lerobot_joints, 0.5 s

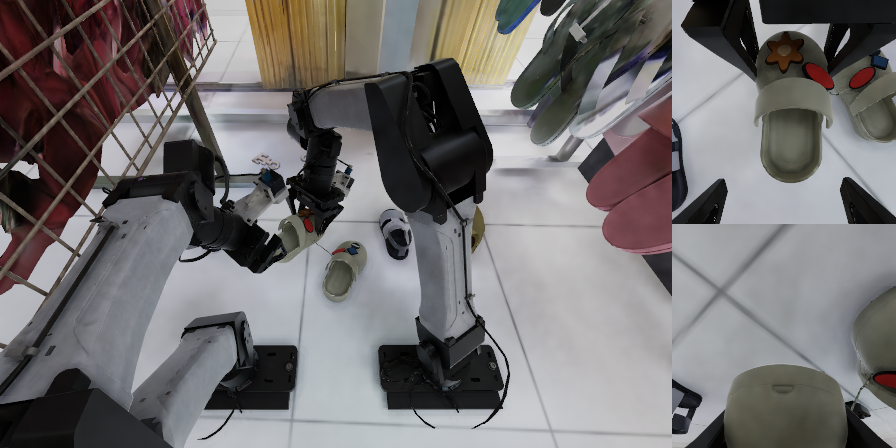R joints 31 116 89 -72 -20 71, 265 60 73, -30 23 -93, -66 -75 3, 63. L joints 9 50 36 -55 23 46, 195 132 111, 39 -34 -86, -66 -75 0, 82. Camera -113 -1 561, 61 1 -79, 0 -100 -1
{"right_j1.pos": 31.4, "right_j2.pos": 115.6, "right_j3.pos": 88.9, "right_j4.pos": -71.7, "right_j5.pos": -20.4, "right_j6.pos": 71.3, "right_grip.pos": 67, "left_j1.pos": 8.8, "left_j2.pos": 50.4, "left_j3.pos": 36.5, "left_j4.pos": -55.0, "left_j5.pos": 23.3, "left_j6.pos": 45.5, "left_grip.pos": 87}

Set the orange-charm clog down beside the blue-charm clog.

{"right_j1.pos": 31.4, "right_j2.pos": 115.2, "right_j3.pos": 88.5, "right_j4.pos": -70.8, "right_j5.pos": -20.4, "right_j6.pos": 71.2, "right_grip.pos": 47, "left_j1.pos": 8.5, "left_j2.pos": 50.4, "left_j3.pos": 36.4, "left_j4.pos": -55.5, "left_j5.pos": 23.6, "left_j6.pos": 45.7, "left_grip.pos": 86}
